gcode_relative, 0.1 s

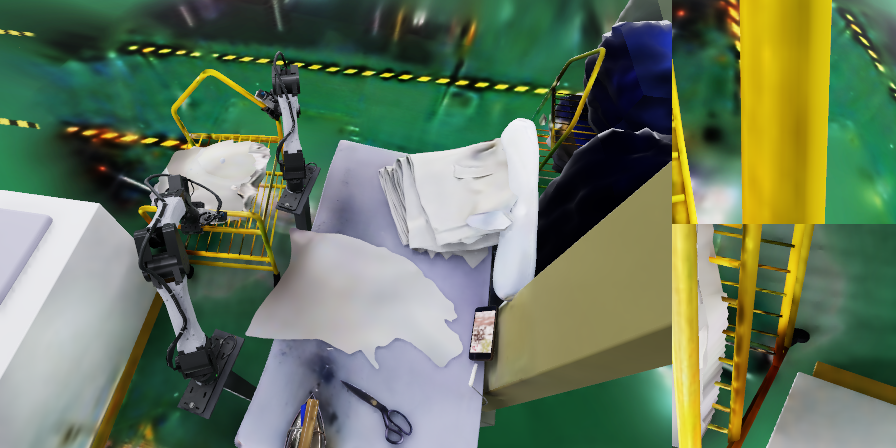R -268 93 16, -11 25 -96, 35 -90 -27, 61. L -319 750 -38, -89 23 -39, 8 93 37, 23. Camera 387 -390 1143, -15 48 -86, 95 31 1

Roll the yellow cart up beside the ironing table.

T1 G91 G1 X-8.3 Y5.4 Z-5.1 A0.3 B0.1 C-0.1 S62.3
T2 G91 G1 X-1.0 Y-5.9 Z0.0 A0.0 B0.0 C0.3 S0.0
